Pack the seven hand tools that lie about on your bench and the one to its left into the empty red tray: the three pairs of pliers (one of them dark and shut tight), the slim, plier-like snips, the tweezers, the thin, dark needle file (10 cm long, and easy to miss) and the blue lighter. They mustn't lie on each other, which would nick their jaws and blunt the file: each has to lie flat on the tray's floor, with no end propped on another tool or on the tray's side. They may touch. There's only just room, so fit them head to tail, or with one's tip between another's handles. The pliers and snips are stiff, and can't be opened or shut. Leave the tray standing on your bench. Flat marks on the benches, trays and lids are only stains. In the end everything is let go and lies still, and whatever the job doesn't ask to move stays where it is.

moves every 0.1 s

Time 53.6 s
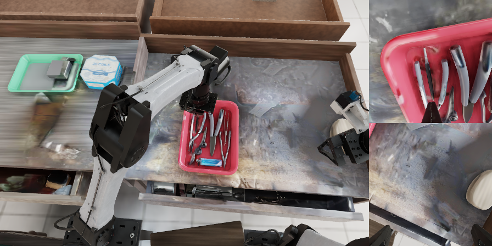C565 R595643298486593534593501536094 L509670334500600500596500473001

L500510502500491500514
L500511502500490500511
L499513502500491499500
L499513502500492499500
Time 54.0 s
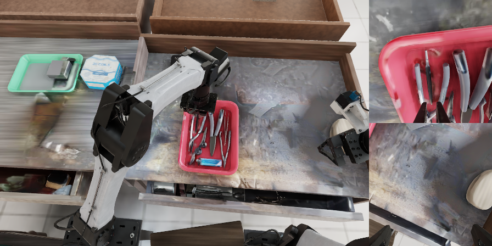C565 R595643298486593534593501536094 L509672334500600500598500479013

L499514501500492500500
L499513502500493499500
L499513501500494500500
L499514501500496500500
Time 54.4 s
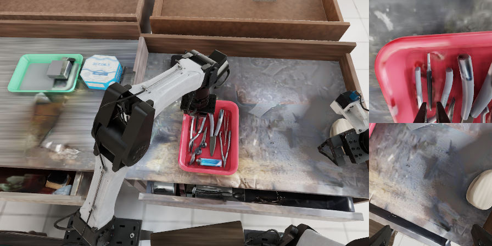C565 R595643298486593534593501536094 L509675335500600500599500484013

L499511501
L499509500
L499506500
L498505500
